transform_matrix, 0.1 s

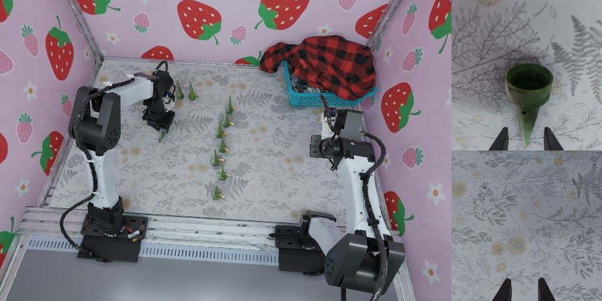R 259 -327 156, 56 0 -83, -1 -100 0, 22. L 366 214 29, -1 1 -100, -23 -97 -1, 30. Camera -186 -38 876, 49 1 -87, 6 -100 2
right matrix: 0.829 -0.005 0.560 0.259 -0.003 -1.000 -0.004 -0.327 0.560 0.002 -0.829 0.156; gripper: 0.022
left matrix: 0.973 -0.229 -0.011 0.366 -0.229 -0.973 0.010 0.214 -0.013 -0.007 -1.000 0.029; gripper: 0.030

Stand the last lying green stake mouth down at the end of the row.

right matrix: 0.828 -0.006 0.560 0.259 -0.004 -1.000 -0.005 -0.327 0.560 0.002 -0.828 0.155; gripper: 0.023
left matrix: 0.969 -0.247 -0.024 0.364 -0.247 -0.969 0.004 0.214 -0.024 0.002 -1.000 0.010
